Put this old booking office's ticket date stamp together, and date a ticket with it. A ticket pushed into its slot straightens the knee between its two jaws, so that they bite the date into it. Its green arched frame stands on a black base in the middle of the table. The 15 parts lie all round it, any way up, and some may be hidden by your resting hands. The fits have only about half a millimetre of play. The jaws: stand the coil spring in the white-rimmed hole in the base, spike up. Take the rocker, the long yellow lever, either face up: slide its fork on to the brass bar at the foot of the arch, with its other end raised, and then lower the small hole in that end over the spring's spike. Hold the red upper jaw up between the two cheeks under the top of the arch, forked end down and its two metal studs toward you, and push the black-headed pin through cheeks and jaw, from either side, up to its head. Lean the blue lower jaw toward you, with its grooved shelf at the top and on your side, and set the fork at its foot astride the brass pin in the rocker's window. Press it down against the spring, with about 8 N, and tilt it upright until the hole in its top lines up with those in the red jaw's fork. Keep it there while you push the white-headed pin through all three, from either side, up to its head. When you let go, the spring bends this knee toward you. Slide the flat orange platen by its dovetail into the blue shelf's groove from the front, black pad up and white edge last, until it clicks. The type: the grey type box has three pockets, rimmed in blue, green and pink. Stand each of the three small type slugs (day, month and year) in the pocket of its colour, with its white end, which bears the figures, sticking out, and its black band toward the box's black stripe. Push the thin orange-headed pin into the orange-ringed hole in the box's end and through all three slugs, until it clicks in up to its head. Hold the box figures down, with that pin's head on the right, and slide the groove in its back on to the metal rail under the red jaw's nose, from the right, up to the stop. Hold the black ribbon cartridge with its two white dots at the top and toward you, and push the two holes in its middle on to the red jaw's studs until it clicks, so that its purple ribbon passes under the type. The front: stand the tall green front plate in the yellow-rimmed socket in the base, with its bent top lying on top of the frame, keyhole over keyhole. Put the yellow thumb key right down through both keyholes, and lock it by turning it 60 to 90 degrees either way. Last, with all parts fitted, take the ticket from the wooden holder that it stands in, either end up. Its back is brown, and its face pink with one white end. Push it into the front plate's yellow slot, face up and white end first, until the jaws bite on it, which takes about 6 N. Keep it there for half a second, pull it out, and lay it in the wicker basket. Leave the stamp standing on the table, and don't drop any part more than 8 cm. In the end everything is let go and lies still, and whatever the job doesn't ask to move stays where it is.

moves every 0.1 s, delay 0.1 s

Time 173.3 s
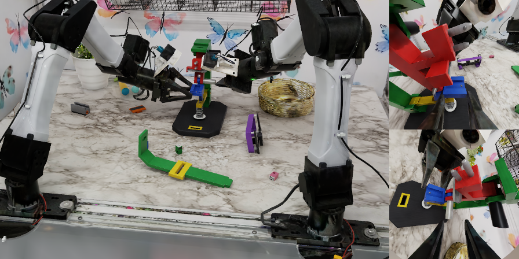C528 R514616539440546565515426566036 L497625536596522482478516404034

L501498498504498502490
L501498498504498502490
L501498498503499501490
hold
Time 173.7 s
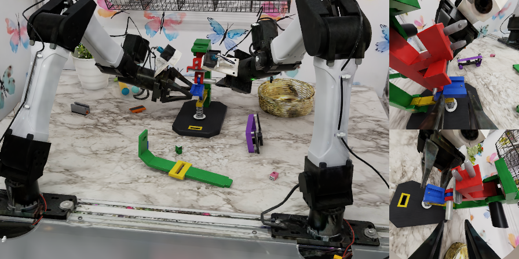C528 R514616539440546565515426566036 L498625535596523483479519404034

hold
hold
hold
hold
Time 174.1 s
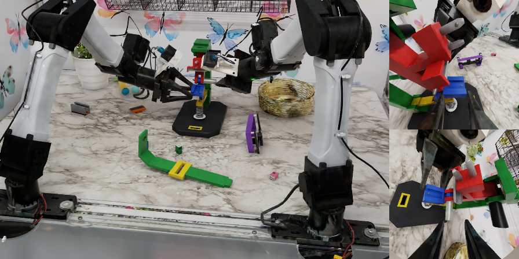C528 R514616539440546565515426566036 L498625535596523484479521404034

L500499500499500500526
L500499500499500500526
L499498499499501500517
L500493495499504497500
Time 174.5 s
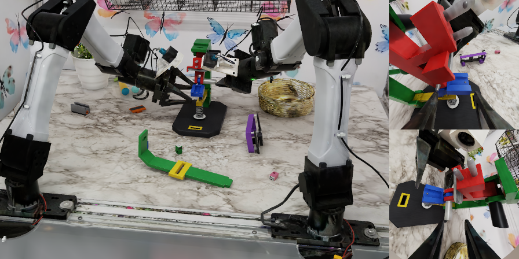C528 R514616539440546565515426566036 L498626537596527488482520404059

L496491496499504496500
L492489498500504496500
L484487500500503496500
L478485501501503496500
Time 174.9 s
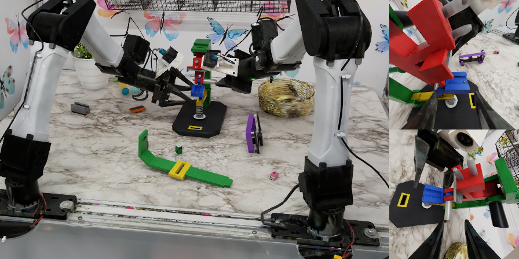C528 R514616539440546565515426566036 L497627536595527487482518403059

R499495489 L471482500500499497500
R499490477 L468479495500496497500
R496483465 L465478487499493497500
R494472460 L463479485499491497500
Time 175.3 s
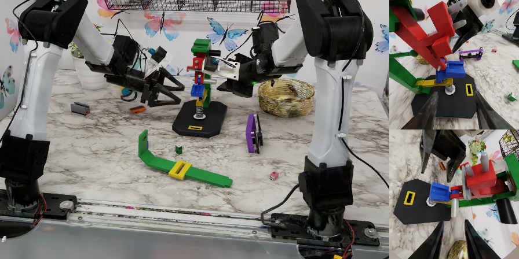C528 R515618535441548565515427567036 L489627536596528491486515402059

R489470459 L463482488499489497500
R482480462498501502505 L461485491499487497500
R477490467494504502505 L460487491500486498500
R476497472492505503500 L463489492500487498500
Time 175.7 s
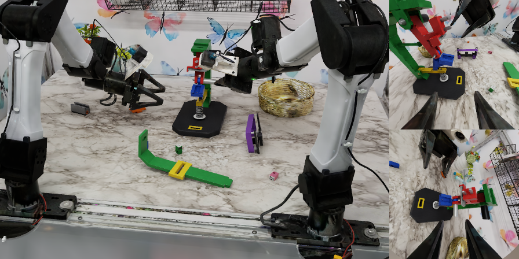C528 R511609524440544566515425564040 L476625529596528501498509400059

R478502479489509504507 L463490491501487499500
R480503487488512506507 L462492490500487499500
R481502491488513507500 L464494489500488499500
R478502497488515508507 L463495489499487499500
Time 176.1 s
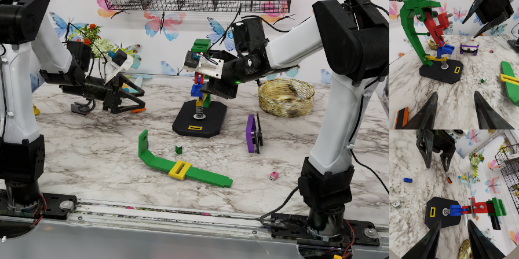C528 R503610517442548565521432570047 L464625524595529514513505401059

R475504502487516508507 L463496488499486500500
R475503506488515508500 L465497488499487500500
R471503511488516509507 L469497490499488500500
R468504514488517510507 L473499491498489500500
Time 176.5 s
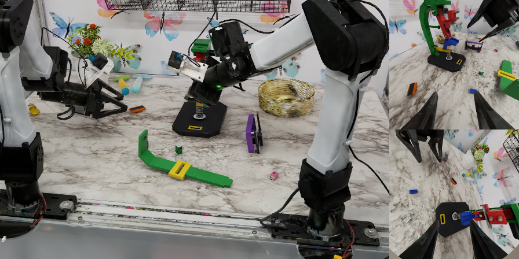C528 R495615516447554565534442575055 L452625520591531528528503404059

R472502513490514509500 L481500492498492500500
R472505515490514509507 L486499494498495499500
R472506518490515509507 L490497496499497499500
R471504518491514509500 L491497497
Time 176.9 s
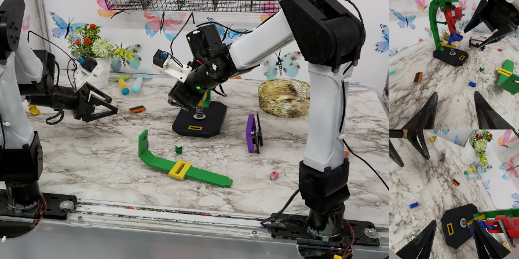C528 R486619520451557566547454575065 L446626518588533535537501407059

R469508519490514509506 L494497497
R470510521489514509506 L497496498
R471509523490513509500 L498496498
R472512524489513509500 L498495498
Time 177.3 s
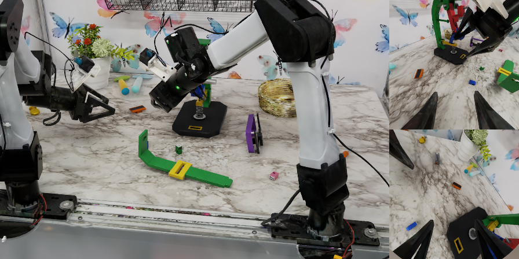C528 R476624527455560566560465572072 L445626517587533536539498408059

R473514524489513508500 L498495498
R473514525489513508500 L499495499
R476517526489513508500 L501496498
R479518527488513507500 L502497498
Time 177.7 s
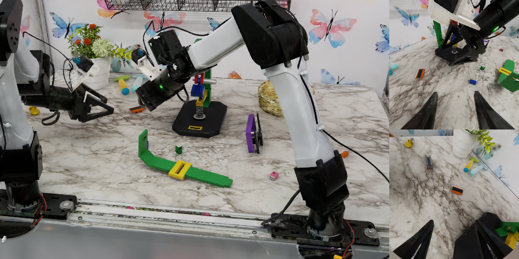C528 R468630536459564565571478567072 L444626517587533537539500408059

R481518529488512507500 L501498499
R485518530488512507500 L501498500
R489518526489511506500
R494516523490510505500
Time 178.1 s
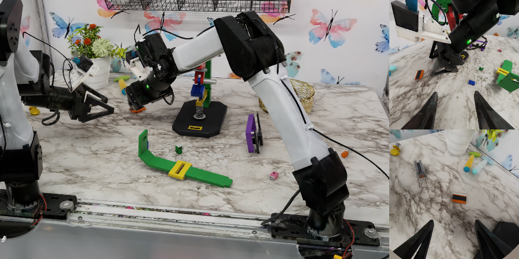C528 R461636546461567563579489560072 L444625517588532536538500407059

R496513517491508504500
R497510513492506503500
R496508510494504502500
R497507509495503502500
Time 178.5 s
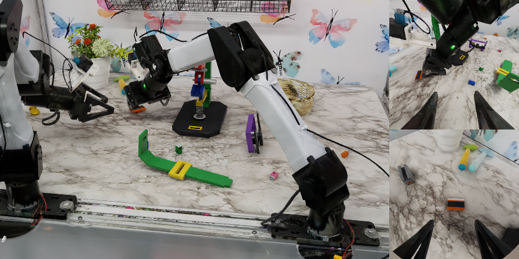C528 R460640553464569562585497553072 L444625517588532536538500407059

R498506507495502501500
R498506506496502501500
R498504507497501501500
R498504506
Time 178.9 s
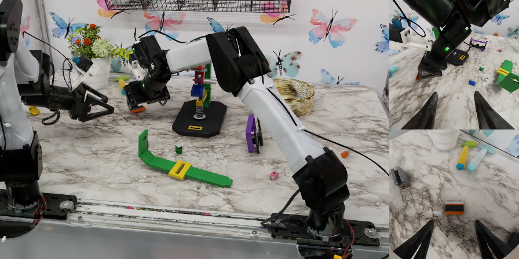C528 R459642556464571561586499551072 L444625517588532536538500407059

R498505507
R498504505
R498502503
R498500501
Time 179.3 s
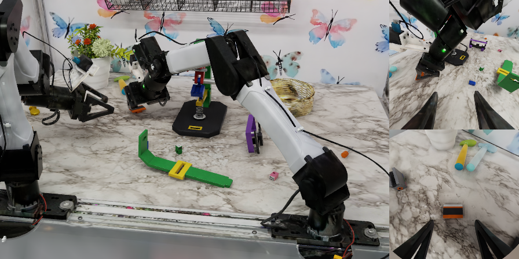C528 R459644558464571561586500551072 L444625517588532536538500407059

R498498500
R497498500
R498499500
hold
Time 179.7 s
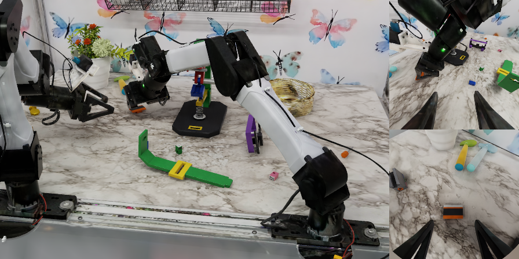C528 R459644558464571560586500551072 L444625517588532536538500407059

R500502499
hold
hold
hold
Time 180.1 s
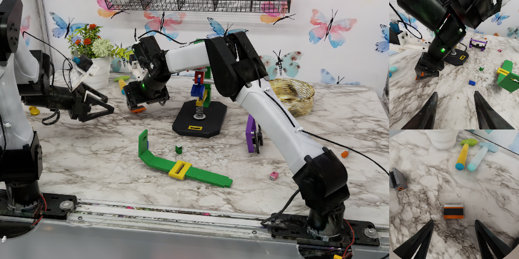C528 R459644558464572560586501551072 L444625517588532536538500407059

hold
R498503502
R497506504
R495509507
R496510507
R496509507
R497506506
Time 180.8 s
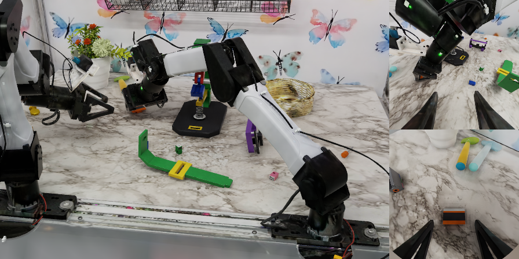C528 R457647560464571560586501551072 L444625517588532536538500407059

R498503505
R498503505
R499504505
R499503504
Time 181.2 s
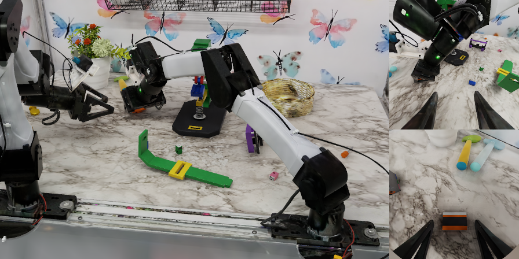C528 R456649561464571560586501551072 L444625517588532536538500407059

R500505503
R500504504
R500502504
R501501502
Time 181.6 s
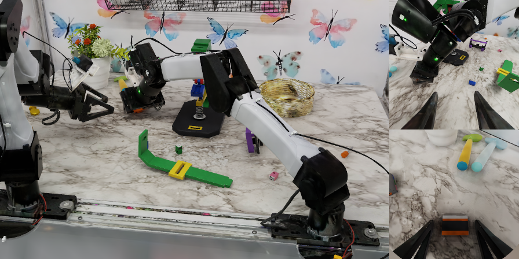C528 R455650562464571560586501551072 L444625517588532536538500407059

R502500501
hold
R501499501
R501499501
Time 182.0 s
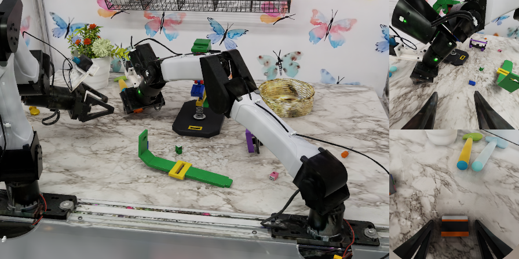C528 R455651562464572560586501551072 L444625517588532536538500407059

R501499501
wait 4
R500499500500500500461
R500499500500500500461
R500499500500500500479
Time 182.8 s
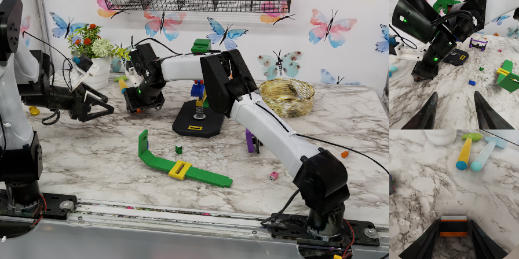C528 R455651563464572560586501551049 L444625517588532536538500407059

R500499500500500500491
R500499500500500500491
R500499500500500500491
R500496500
R500492501
R500483501
R500476501
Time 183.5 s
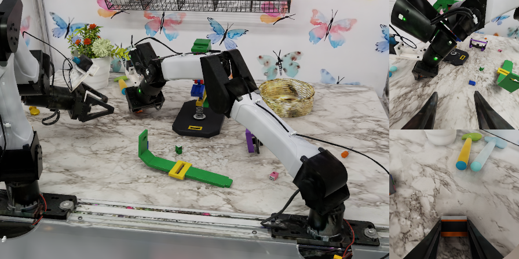C528 R455649563464572560586501551043 L444625517588532536538500407059

R500479500
R502486498
R502495497
R502503497
